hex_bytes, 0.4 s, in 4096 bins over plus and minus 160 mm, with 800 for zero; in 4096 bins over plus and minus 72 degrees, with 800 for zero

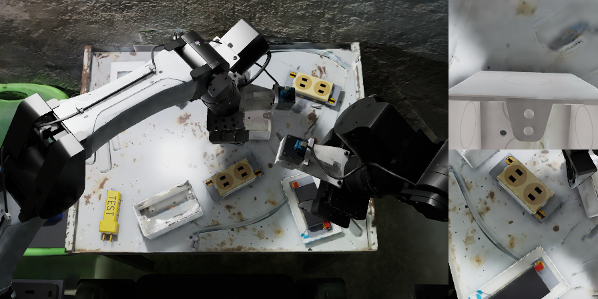R 108 698 181, -51 84 17, 29 -1 96, 80. L 1 827 329, 27 96 -1, -3 0 -100, 81. Camera 1504, -3 95 31, 100 3 0

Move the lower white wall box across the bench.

8008008008008008002757FB80380280080080022B
